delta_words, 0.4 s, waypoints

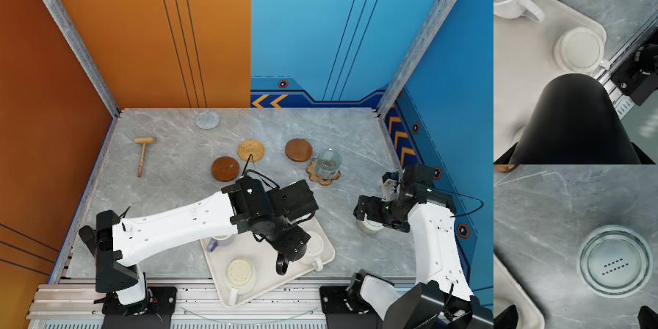R 361 727 296, -6 96 28, 96 13 -23, 92. L 91 632 200, 36 93 4, 69 -24 -68, 78. Camera 847, 0 84 55, 100 0 0

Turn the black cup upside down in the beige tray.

R right 19 near 2 tipnear 2 cw 4 tipright 5 open 1 L left 20 down 17 near 6 tipnear 1 ccw 2 tipleft 12 close 41
